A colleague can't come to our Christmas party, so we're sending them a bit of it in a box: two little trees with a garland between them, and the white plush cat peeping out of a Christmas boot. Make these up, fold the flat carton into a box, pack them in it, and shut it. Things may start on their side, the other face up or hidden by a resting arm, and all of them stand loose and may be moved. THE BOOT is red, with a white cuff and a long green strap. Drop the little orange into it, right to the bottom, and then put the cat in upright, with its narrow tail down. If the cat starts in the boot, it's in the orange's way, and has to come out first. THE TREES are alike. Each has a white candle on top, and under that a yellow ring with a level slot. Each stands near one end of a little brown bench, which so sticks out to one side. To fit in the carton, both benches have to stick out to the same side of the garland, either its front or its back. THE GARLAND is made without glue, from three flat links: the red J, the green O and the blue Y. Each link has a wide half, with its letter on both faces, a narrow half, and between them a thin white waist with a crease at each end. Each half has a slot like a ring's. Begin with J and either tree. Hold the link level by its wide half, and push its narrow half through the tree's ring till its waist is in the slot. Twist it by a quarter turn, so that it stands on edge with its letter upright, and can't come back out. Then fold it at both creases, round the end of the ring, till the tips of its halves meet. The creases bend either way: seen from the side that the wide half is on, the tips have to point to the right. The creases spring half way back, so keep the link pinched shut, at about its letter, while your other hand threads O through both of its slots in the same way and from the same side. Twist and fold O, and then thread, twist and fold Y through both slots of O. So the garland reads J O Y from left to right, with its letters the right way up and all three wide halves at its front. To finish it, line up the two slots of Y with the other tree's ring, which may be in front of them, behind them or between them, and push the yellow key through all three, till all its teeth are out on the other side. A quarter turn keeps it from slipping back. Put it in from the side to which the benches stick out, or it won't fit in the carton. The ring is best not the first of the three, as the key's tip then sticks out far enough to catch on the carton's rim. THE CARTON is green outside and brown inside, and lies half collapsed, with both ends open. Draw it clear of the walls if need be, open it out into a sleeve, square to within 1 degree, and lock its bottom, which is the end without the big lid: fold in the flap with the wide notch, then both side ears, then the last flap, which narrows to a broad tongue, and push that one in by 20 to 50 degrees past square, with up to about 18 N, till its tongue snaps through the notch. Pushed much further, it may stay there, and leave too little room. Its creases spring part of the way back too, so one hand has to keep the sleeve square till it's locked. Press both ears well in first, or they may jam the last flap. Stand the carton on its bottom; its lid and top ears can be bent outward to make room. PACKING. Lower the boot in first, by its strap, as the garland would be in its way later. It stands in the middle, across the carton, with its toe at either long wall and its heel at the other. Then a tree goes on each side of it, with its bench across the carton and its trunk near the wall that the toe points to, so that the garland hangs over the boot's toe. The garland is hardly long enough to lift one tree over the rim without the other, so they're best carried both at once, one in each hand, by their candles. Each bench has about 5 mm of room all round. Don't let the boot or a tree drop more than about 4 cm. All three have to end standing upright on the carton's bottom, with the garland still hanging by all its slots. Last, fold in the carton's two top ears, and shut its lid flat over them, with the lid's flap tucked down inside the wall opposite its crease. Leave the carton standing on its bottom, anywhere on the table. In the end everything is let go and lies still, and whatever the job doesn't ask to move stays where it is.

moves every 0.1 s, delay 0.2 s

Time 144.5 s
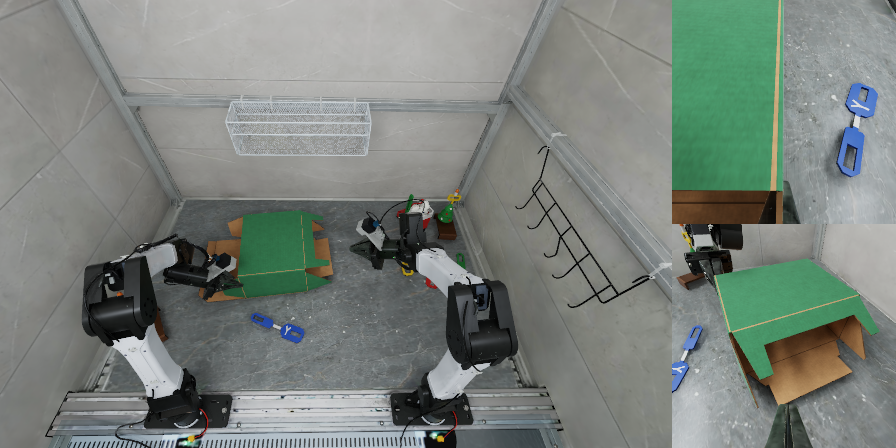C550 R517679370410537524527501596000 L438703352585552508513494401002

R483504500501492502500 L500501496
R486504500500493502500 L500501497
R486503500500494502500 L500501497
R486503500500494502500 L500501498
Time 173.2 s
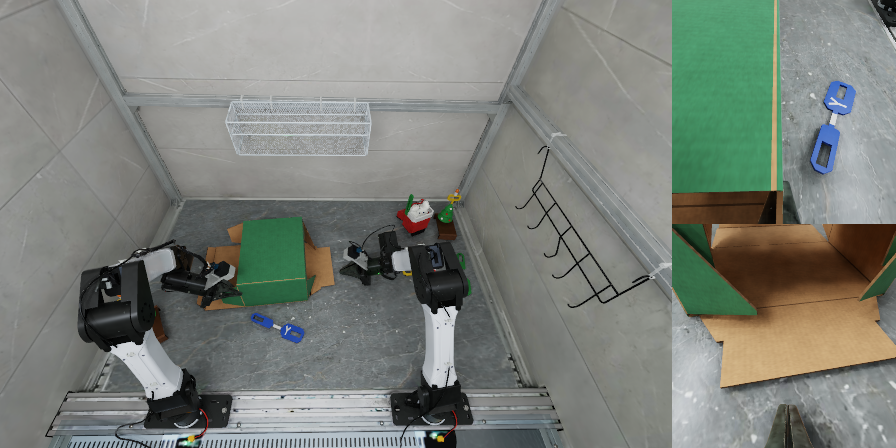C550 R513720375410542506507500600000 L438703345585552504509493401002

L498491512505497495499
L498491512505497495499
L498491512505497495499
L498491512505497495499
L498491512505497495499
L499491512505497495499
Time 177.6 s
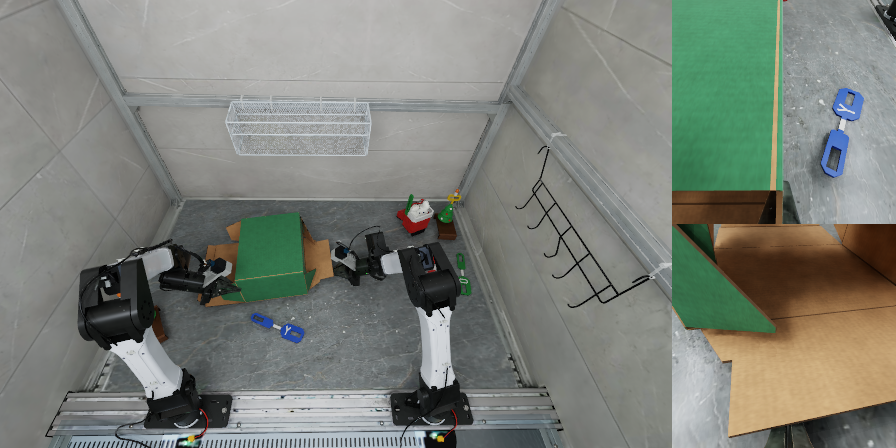C550 R503720374410544506506499600000 L438701347587548508512495401002

R495503492499497502500
R495503493499498502500
R495502493499498502500
R495503492499498502500
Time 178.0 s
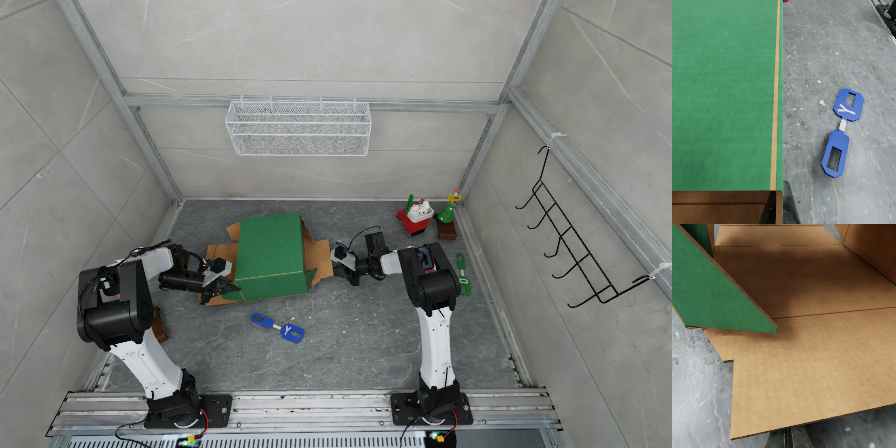C550 R503720373410544506506499600000 L437701348587548509512496401002

R496503493499498502500
R496503493499497502500
R496503493499497502500
R496503493499497502500
R496503493499498502500
R496503492499498502500
R496503493499497502500
R496503492499497502500
R496503492499497502500
R496503493499498502500
R496503492499498502500
R496503492499497502500
R496503492499497502500
R495499492499498495500 L501504499501500502499
R495495492498498488500 L503509499502500504499
R493491493498498482500 L504513498503500506499
R493487493498497479500 L505516497503500508499
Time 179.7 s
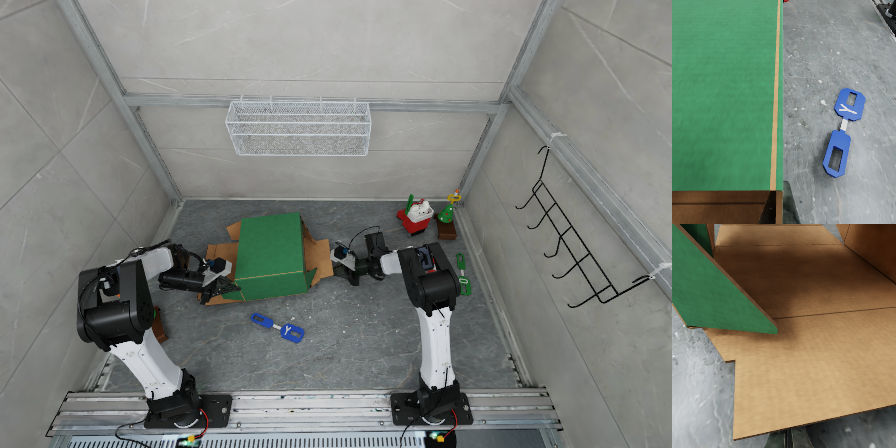C550 R503720373412548506507500600000 L437701348587548510513498401002

R490484493499497480500 L504515497502501507499
R489481492500497482500 L503512498500501505499
R486484492500497488500 L501509498499501504499
R480483491500496495500 L501509498499501504499
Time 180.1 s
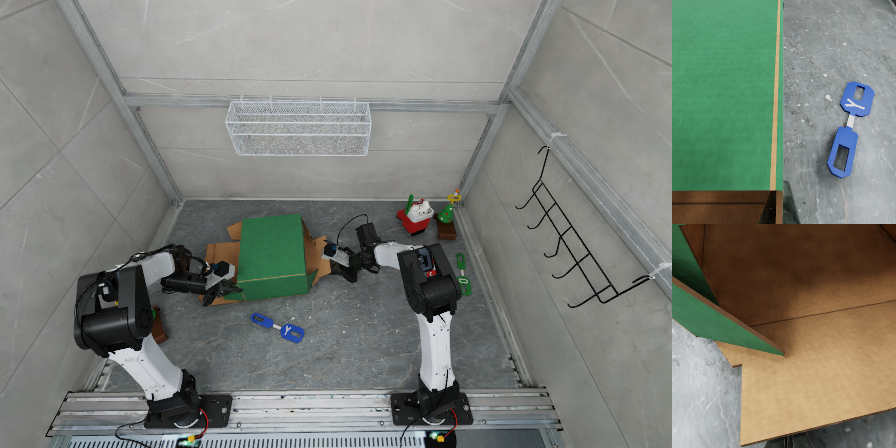C550 R503718373429570505508501600000 L438703348585551513514501401002

R473481490501495502500 L501509498500502504499
R469479490501494505500 L502509498500502503499
R468478491501494508500 L502508498500502503499
R465477490502493509500 L503508498500502503499
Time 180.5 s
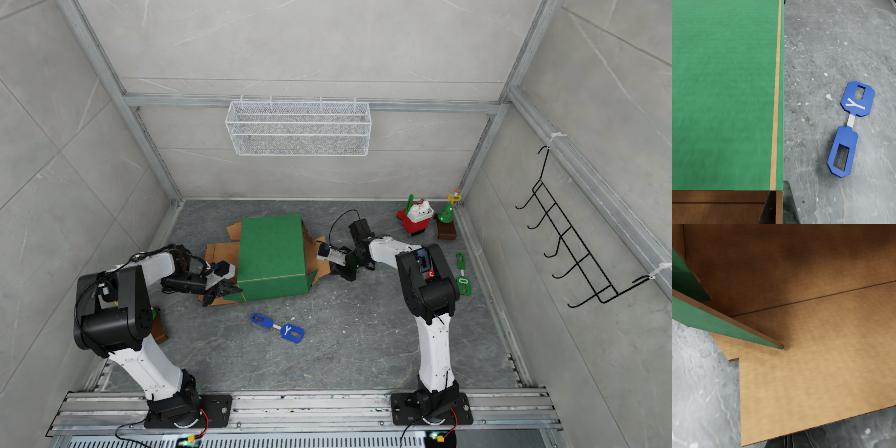C550 R503719373436577506510501599000 L438703348585552513514500401002

R462476490502492511500 L505508498500502503499
R459475489502492512500 L506508498500502503499
R458474489502491512500 L507508499501502502499
R458474489502490513500 L510508499501502502499
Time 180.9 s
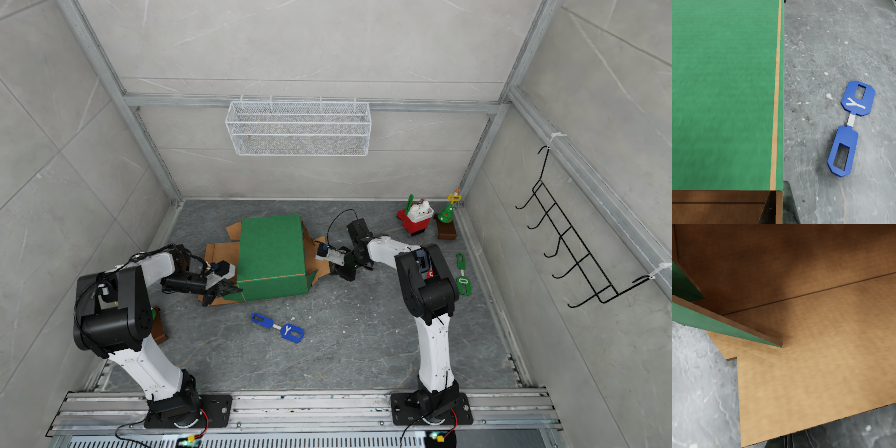C550 R503719373439579507513501599000 L438703348584552513515500401002

R458474488503490514500 L512508499500503502499
R458474487502489515500 L512508499500503502499
R457474487502489515500 L511508499500503502499
R457474486502488515500 L511509498500503502499
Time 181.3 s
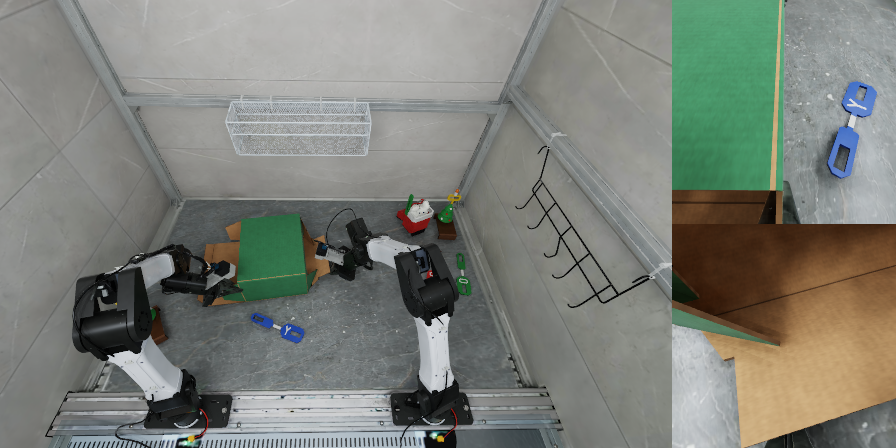C550 R504719374441580508514501599000 L438703348584553514516500401002

R457473486502488516500 L510509498500504502499
R456473486502488516500 L510509498500504502499
R456473485502488516500 L510509498500504502499
R456474485502488516500 L510509498500504502499
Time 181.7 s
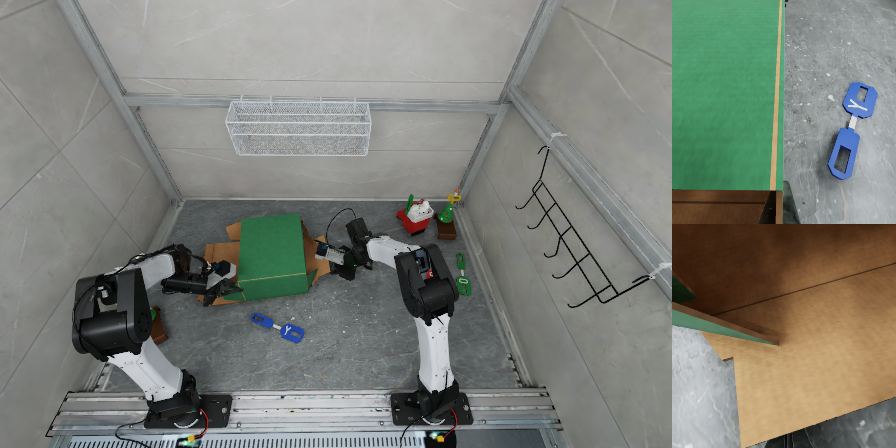C550 R504719374441580508515501599000 L439703348584553514516500401002

R456473485502488516500 L510509498500504502499
R451473484502488517500 L511509500497504501499
R446471484502488519500 L513509502494504501499
R442470483503488520500 L515509504491504500499
R437469481503487522500 L516509506489504500499
R436469478502485523500 L516510502489503499499
R436469474502483523500 L516511497490503499499
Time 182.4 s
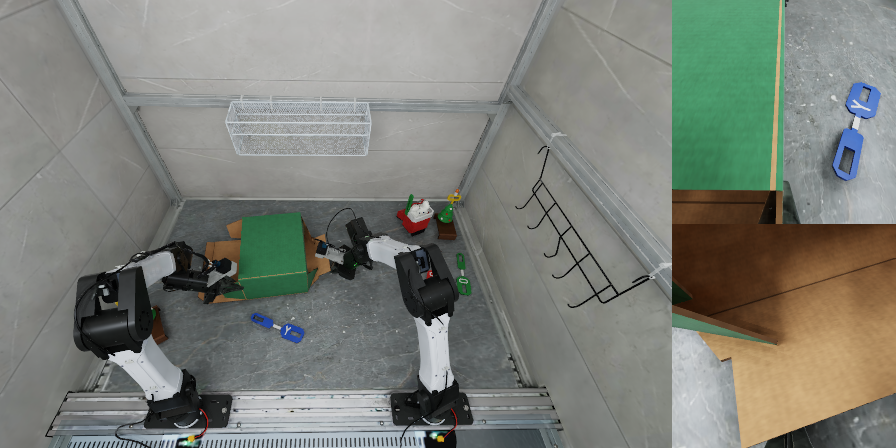C550 R504719376443581513520499598000 L439702351583554513515500401002

R436470470501481523500 L516512493490503499499
R436470470501481522500 L516512493490503499499
R436470470501480522500 L516512492490503499499
R437470470501480522500 L516512492490503499499
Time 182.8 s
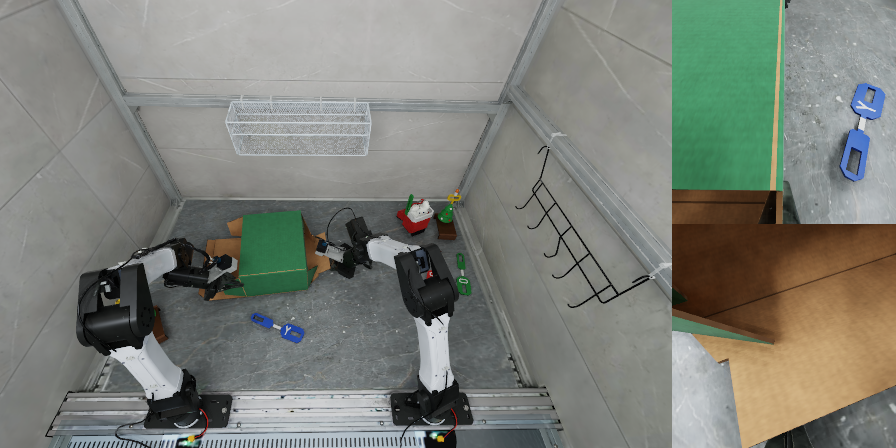C550 R504719377443581514521498598000 L439702352583554513515500401002

R436470470501480522500 L516512492490503499499
R436470469501480522500 L516512492490503499499
R437470470501480522500 L516512492490503499499
R436470470501480522500 L516512492490503499499
R436470469501480522500 L516512492490503499499
R436470470501480522500 L516512492490503499499
R436470469501480522500 L516512492490503499499
R500500500500500500500 L500500500500500500499
hold
R497499498
R495497499
R493496500501498503500
R493496500501498503500
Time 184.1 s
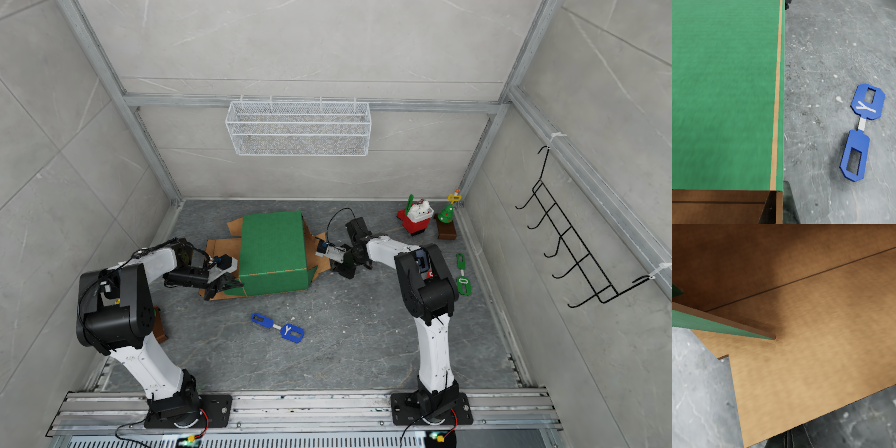C550 R505720377444582514522499598000 L439702352583553513516500401002

R493496500501498503500
R492496500501498503500
R492496500501498503500
R492496500501498503500
R492496500501498503500
R492496500501498503500
R493496501501498503500
R493496501501498503500
R500494500502494510500 L500503498
R506493499503490516500 L500505497
R511489497503487523500 L500508495499500500499
R514486495503486526500 L501510494
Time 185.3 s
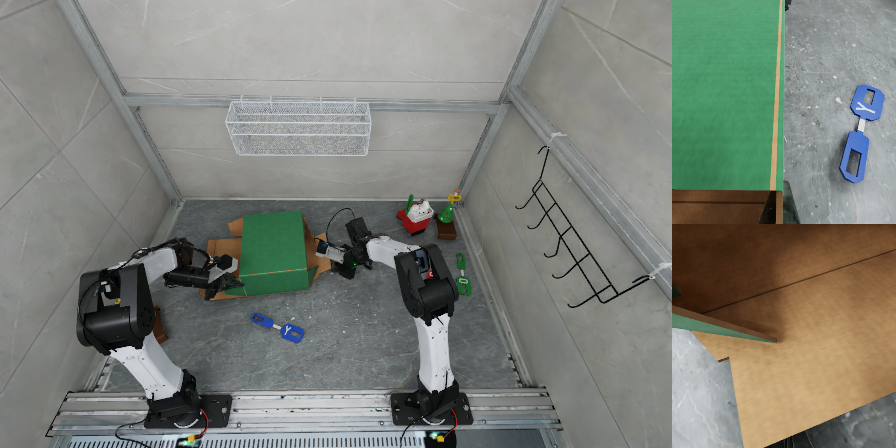C550 R505720376441580512519499598000 L439702352584553513515500401002

R507476493504487526500 L500511492497500500499
R498469490504488524500 L500511492497500501499
R493468489504489521500 L500510491496500501499
R492468489504491519500 L500510491496500501499
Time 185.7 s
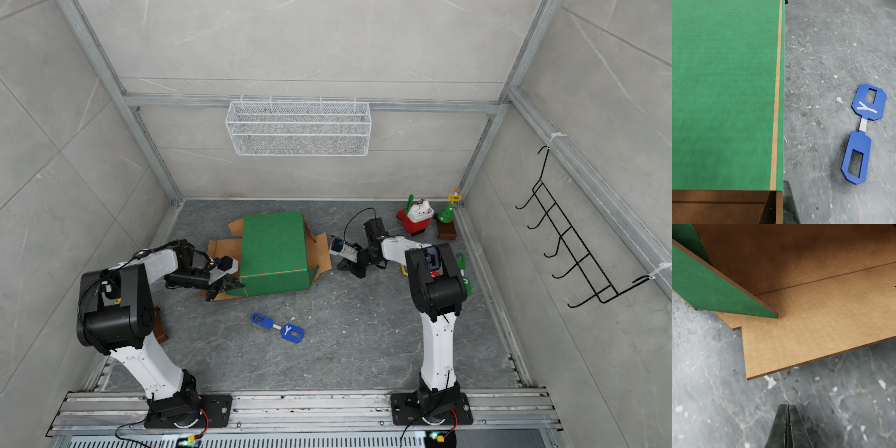C550 R511717376426566507511502599000 L439703351584552513515501401002

R495470491504493516500 L499509492496500501499
R497474493503495514500 L499509492496500501499
R499478495502496512500 L499509492496500501499
R500481495502497510500 L499509492496500501499
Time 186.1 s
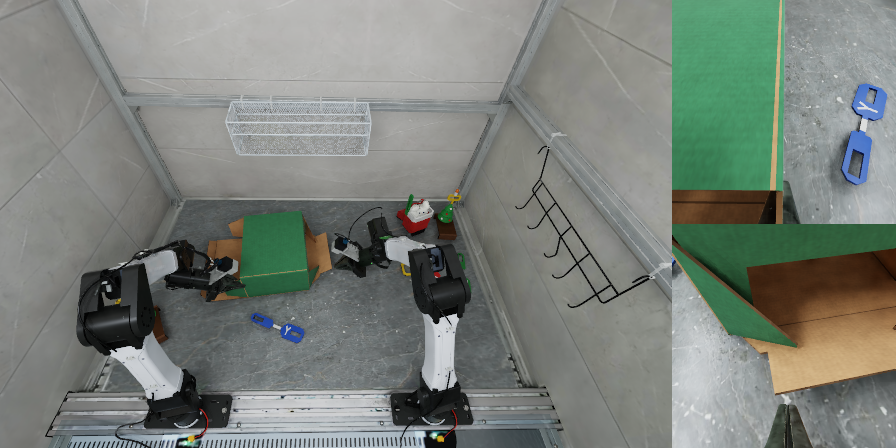C550 R508710374417556503504501600000 L439703351584552514515501401002

R501482495502497510500 L499509492496500501499
R501481495502497509500 L499509492496500501499
R502482496502497509500 L499509492496500502499
R502485497502498508500 L499509492496500502499
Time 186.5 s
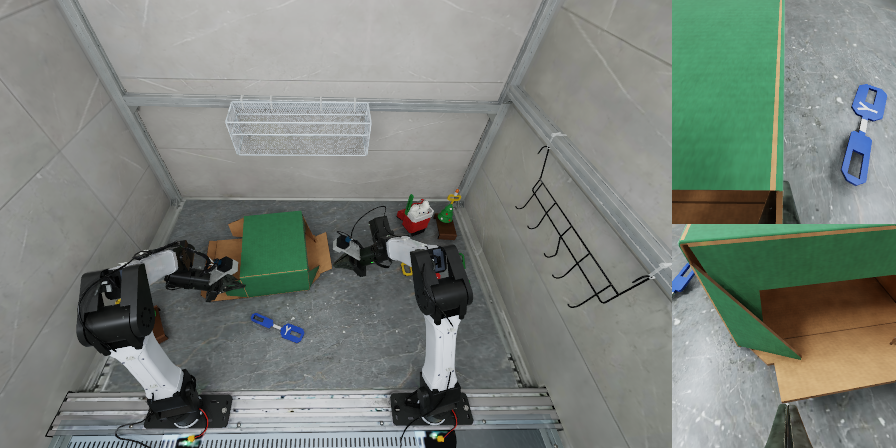C550 R507707373414551501502501600000 L440703351584552514515501401002

R502488497502498506500 L499509493496500502499
R502490498502499505500 L499509493495500502499
R502491498502499505500 L499509493495500502499
R502491498502499505500 L499509493495500502499
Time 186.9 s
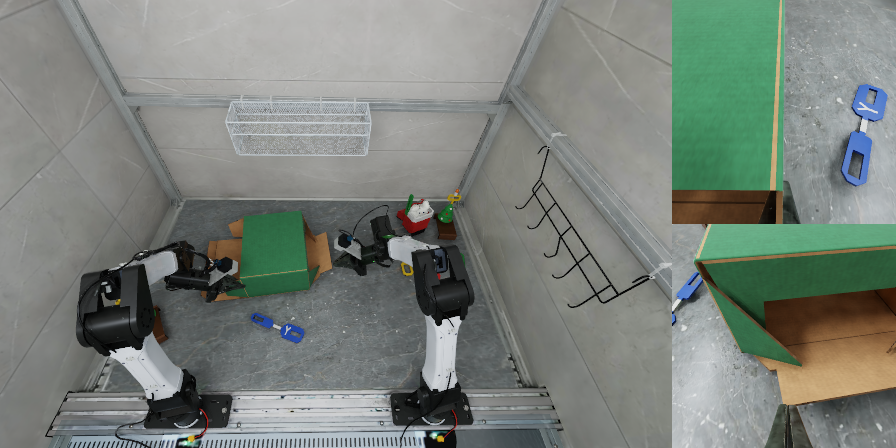C550 R507705373413549501501501600000 L440703351584552514515502401002

R502492498501499504500 L499509493495500502499
R503492498501499504500 L499509493495500502499
R503492498501499504500 L499509493495500502499
R503492498501499504500 L499508493495500502499
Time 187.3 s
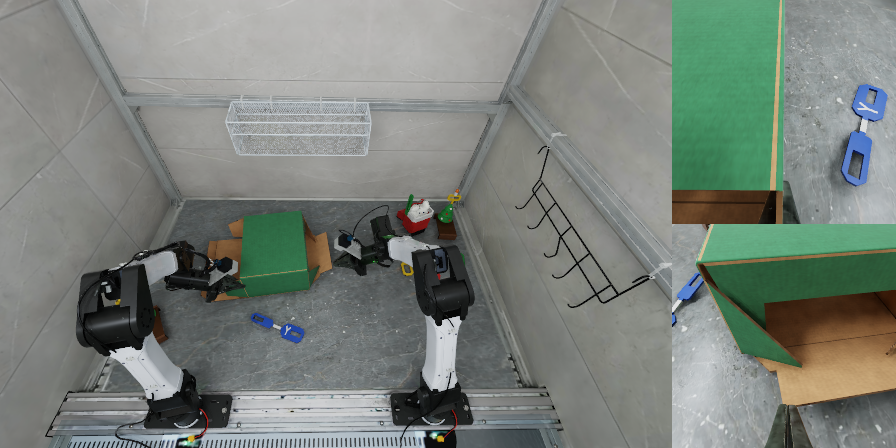C550 R507705373412548501501500600000 L440703351584552514515502401002

R503492498501499504500 L499508493495500502499
R503492498501499504500 L499508493495500502499
R502493498501499503500 L499509493495500502499
R501496498 L499509493495500502499
R500499498 L499508493495500502499
R500501498 L499508493495500502499
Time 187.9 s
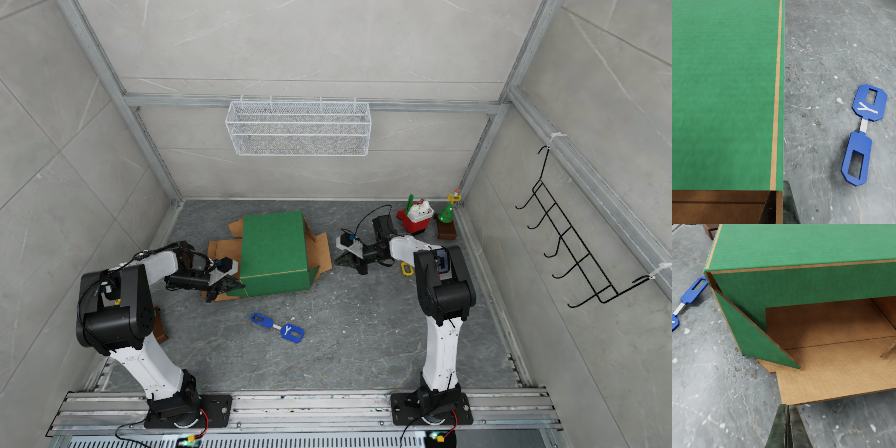C550 R508703373411546501500499600000 L440703351584552514515502401002

R500501498 L499508493495500502499
R500502498 L499508493495500502499
R500502498 L499508493495500502499
R500502498 L499509493495500502499
L499508493495500502499
L499508493495500502499
L499508493495500502499
L499508493495500502499
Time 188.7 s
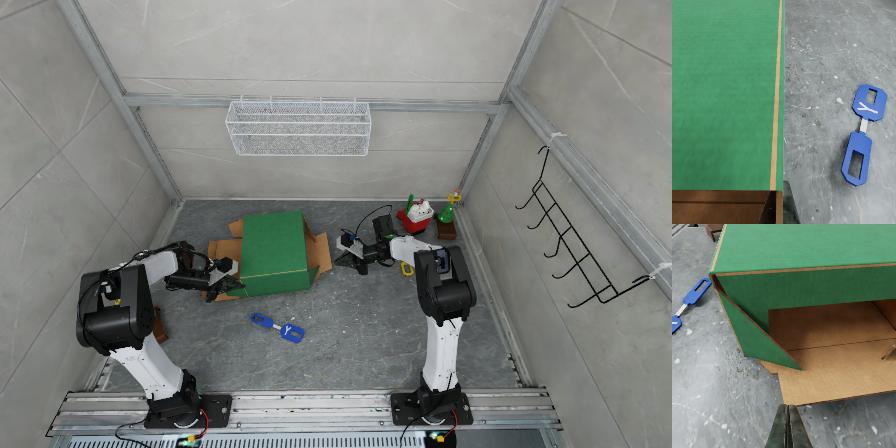C550 R508703372411546500500499600000 L440703351584552514515502401002

R487507498500497499500 L499509494495500502499
R474514496500493497500 L500509496495500502499
R474515497500493497500 L500509496495500502499
R470522499500494497500 L500510498495500502499
R473529500499498496500 L501510499495500502499
R472529502499500496500 L501510499495500502499
R470526503499502497500 L501510499495500502499
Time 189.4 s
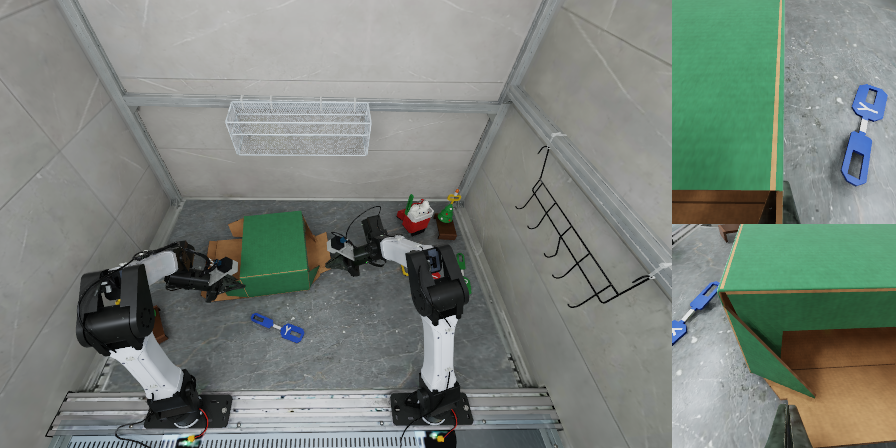C550 R499705369411545494492498600000 L440703351584552514515502401002

R471523503499503497500 L501510499495500502499
R473523504499504497500 L501510499495500502499
R472522503498503497500 L501510499495501502499
R468523500498502497500 L501510499496501502499
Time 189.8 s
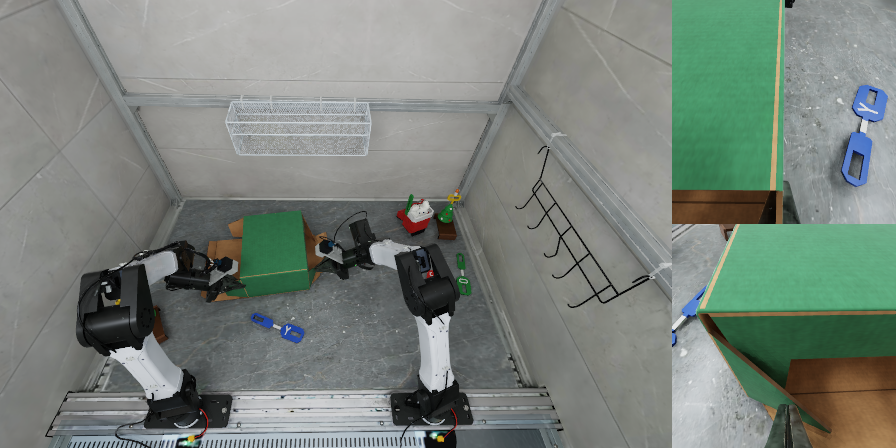C550 R492707369411546494492497600000 L440703351584552514516501401002

R467522497498501496500 L501510498496501502499
R467520496499501497500 L501510498496501502499
R474517498499501497500 L501510498496501502499
R474517498 L501510498496501502499
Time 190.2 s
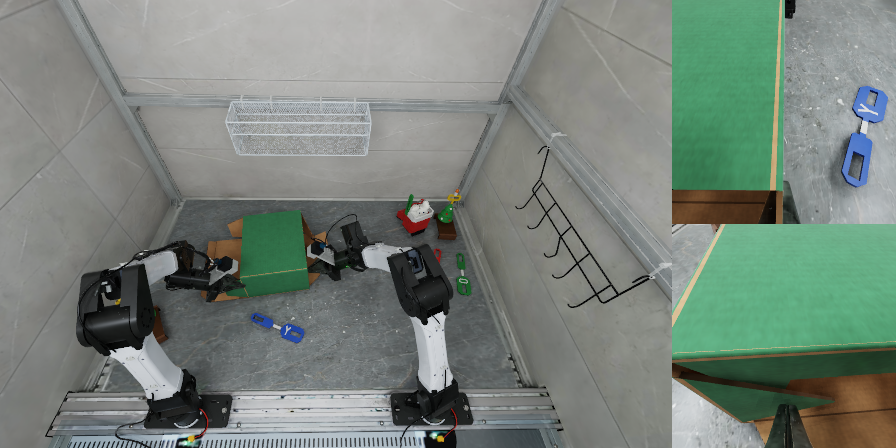C550 R485709368411546494492498600000 L440703351584552514516500401002

R473516497 L501510498496501502499
R471515495 L501510498496501502499
R474514495 L501510498496501502499
R476513495 L501510498496501502499
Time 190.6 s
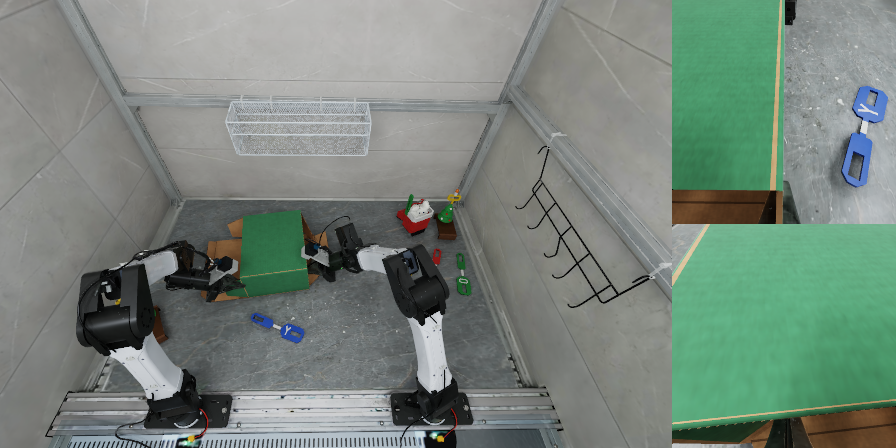C550 R481710368412547496494498600000 L440703351584552514516500401002

R477512495 L501510498496501502499
R476512494 L501510498496501502499
R474512492 L501510498496501502499
R473512492 L501510498496501502499
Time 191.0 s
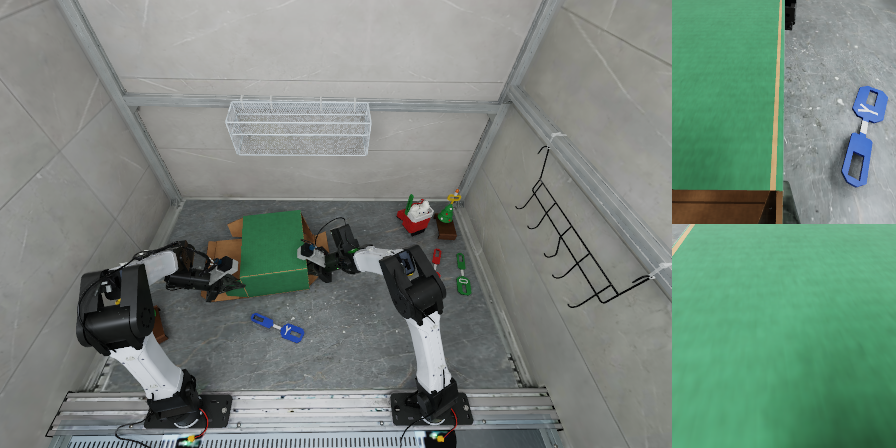C550 R479710368412548497496498600000 L440703351584552514516500401002

R477511493 L501510498496501502499
R481511495 L501510498496501502499
R485510496 L501510498496501502499
R485510496 L501510498496501502499
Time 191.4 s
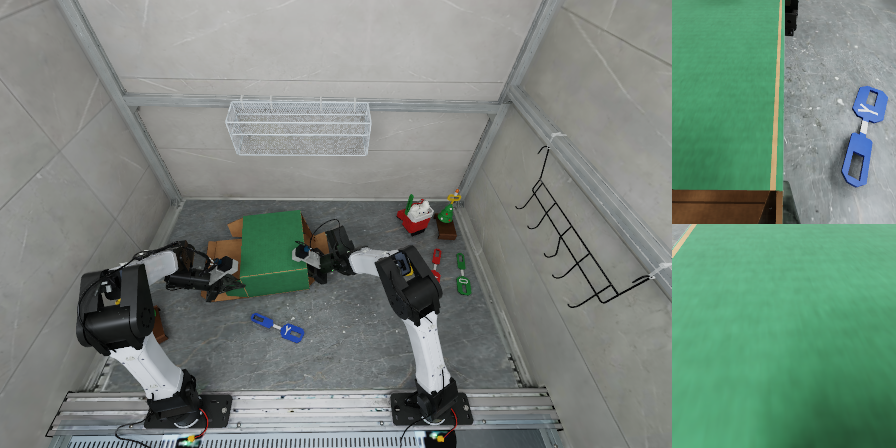C550 R476711367412548496495498600000 L440703351584552514516500401002

R485510495 L501510498496501502499
R485510496 L501510498496501502499
R486510495 L501510498496501502499
R486510495 L501510498496501502499
R486510495 L501510498496501502499
R486510495 L501510498496501502499
R486510495 L501510498496501502499
R488510495 L501510498496501502499
R493507497 L501510498496501502499
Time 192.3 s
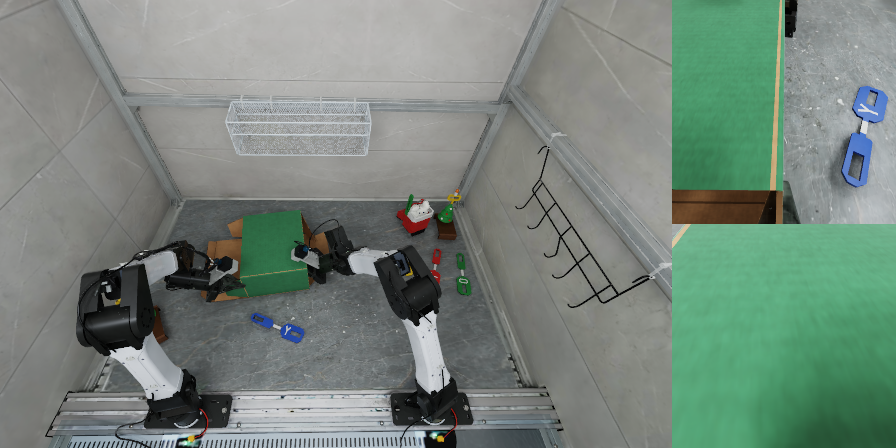C550 R474712367412548496494498600000 L440703351584552514516500401002

R497506499 L501510498496502502499
R498507498 L501510498496501502499
R498507498 L501510498496501502499
R499507497 L501510498496501502499
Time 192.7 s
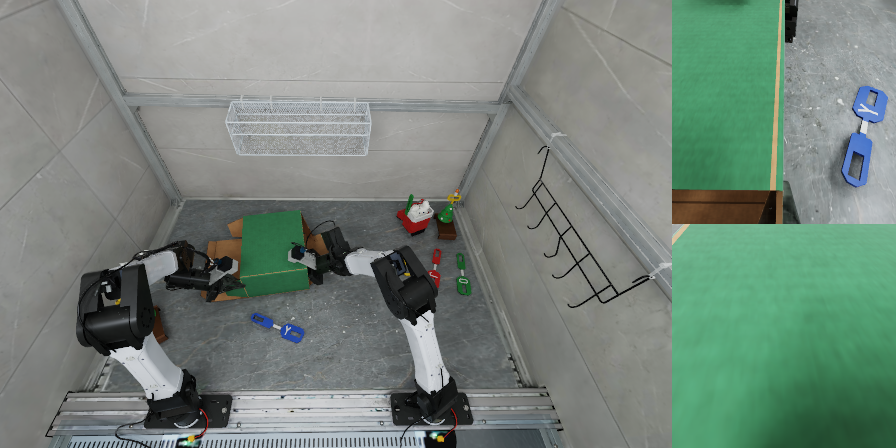C550 R473712367412547495493498600000 L440703351584552514516500401002

R499507497 L501510498496501502499
R513505501 L501510498496501502499
R527502506 L501510498496501502499
R526502505 L501510498496501502499
R537499506 L501510498496501502499
R544494510 L501510498496501502499
R537492507 L501510498496501502499
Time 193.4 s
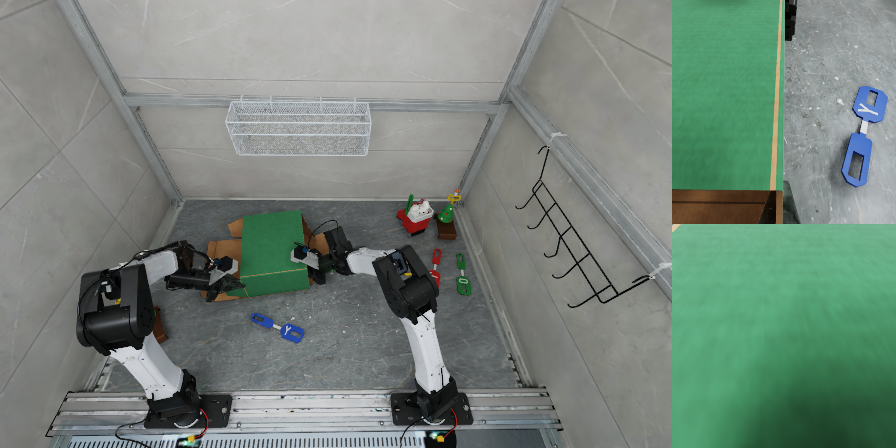C550 R476713368412548494492498600000 L440703351584552514516500401002

R540484508 L501510498496501502499
R541475508 L501510498496501502499
R545467509 L501510498496501502499
R548462513503500501500 L501510498496501502499
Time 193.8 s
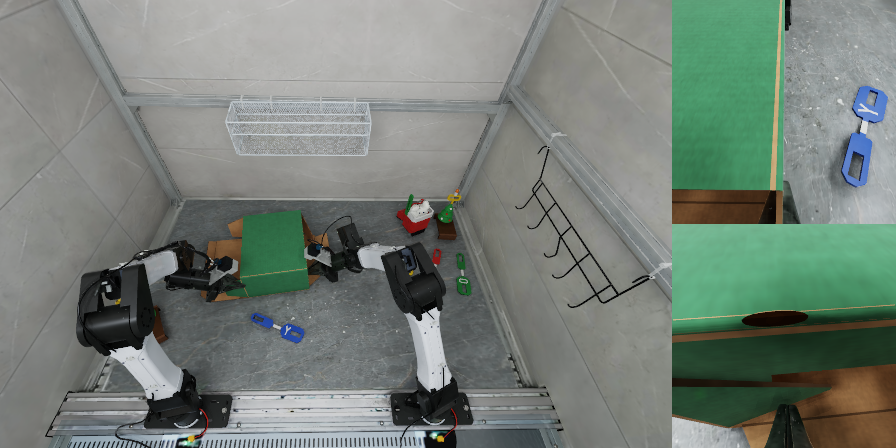C550 R486714369413549493492502600000 L440703351584552514516500401002

R537467511503501501500 L501510498496501502499
R526474519502503501500 L501510498496501502499
R518481528501506500500 L501510498496501502499
R511486540501508501500 L501510498496501502499
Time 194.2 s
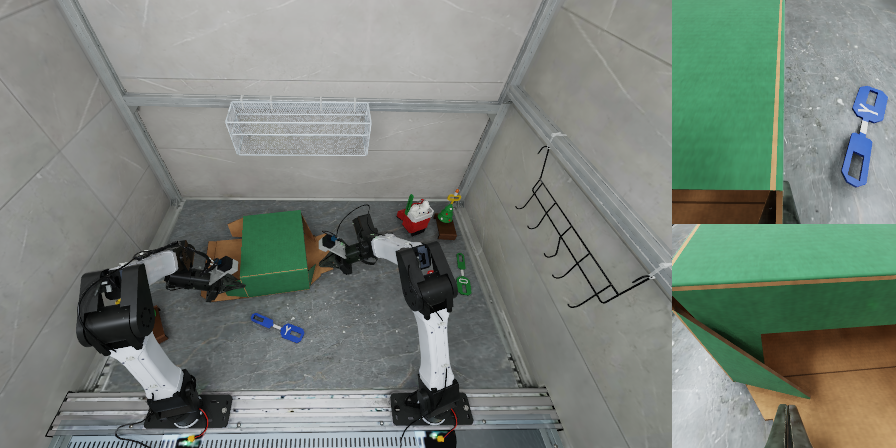C550 R497707374413549495494500600000 L440703351584552514516500401002

R509496547500511500500 L501510498496501502499
R510507544496512499500 L501510498496501502499
R510510546496513498500 L501510498496501502499
R510507551498514498500 L501510498496501502499
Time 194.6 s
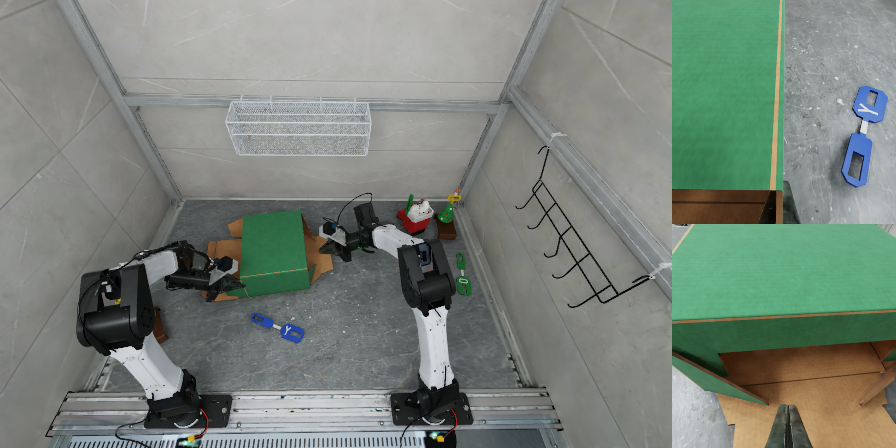C550 R495702385411546500498497600000 L440703351584552514516500401002

R510503552499515498500 L501510498496501502499
R511504554499516498500 L501510498496501502499
R511506555499516498500 L501510498496501502499
R512506550499515497500 L501510498496501502499
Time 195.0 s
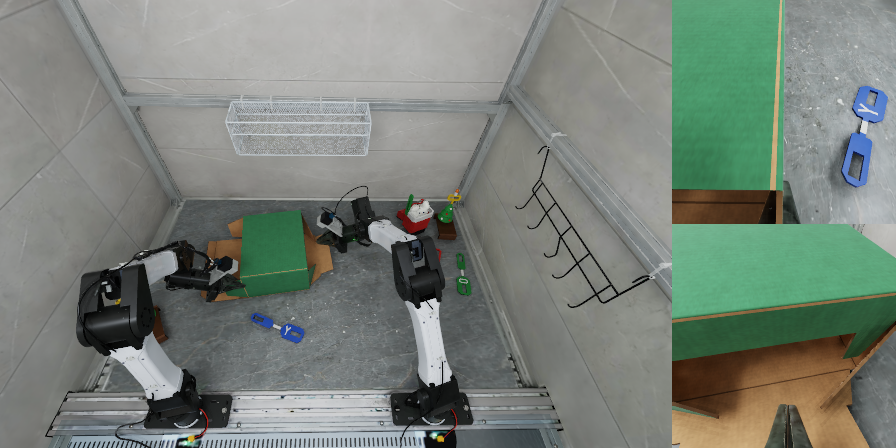C550 R492703397411546506506499600000 L440703351584552514516500401002

R506513537499513497500 L501510498496501502499
R500518525499511497500 L501510498496501502499
R493519517499509497500 L501510498496501502499
R486518513501507498500 L501510498496501502499
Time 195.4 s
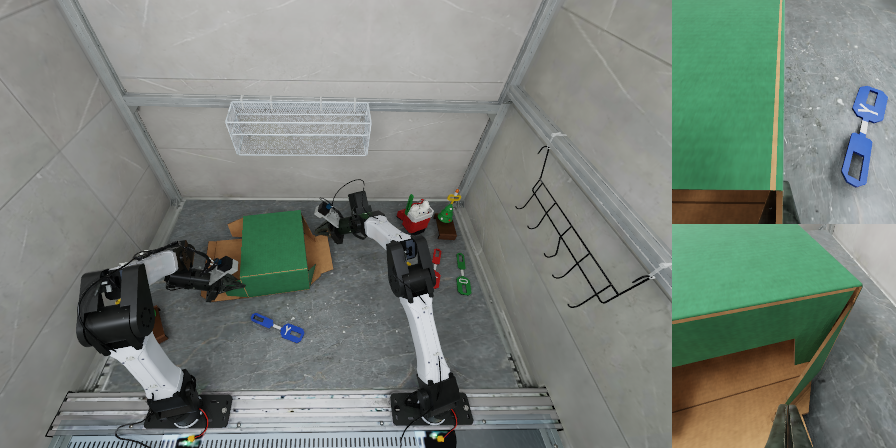C550 R490706406412546513515501599000 L440703351584552514516500401002

R483512510502506498500 L501510498496501502499
R483508510503506498500 L501510498496501502499
R481506508502505499500 L501510498496501502499
R478506506502504499500 L501510498496501502499
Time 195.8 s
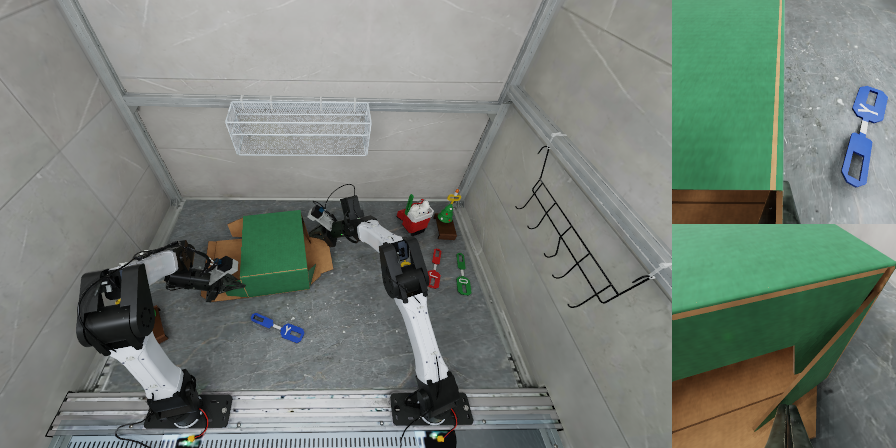C550 R484710407413548515518502598000 L440703351584552514516500401002

R476505505502503499500 L501510498496501502499
R476504506502503499500 L501510498497502502499
R485504506502503499500 L501510498497502502499
R485504504 L501510498497502502499
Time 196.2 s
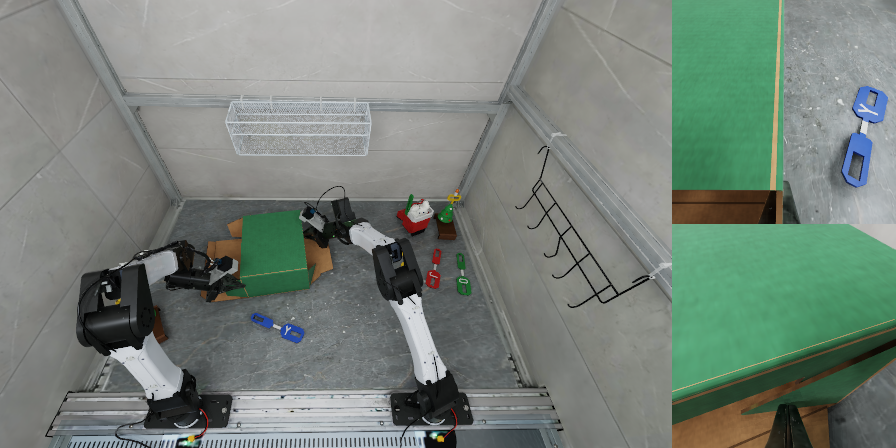C550 R477711407414548516519501598000 L440703352584552514517500401002

R484504502 L501510498497502502499
R481504502 L501510498497502502499
R484504501 L501510498497502502499
R485504500 L501510497497502502499
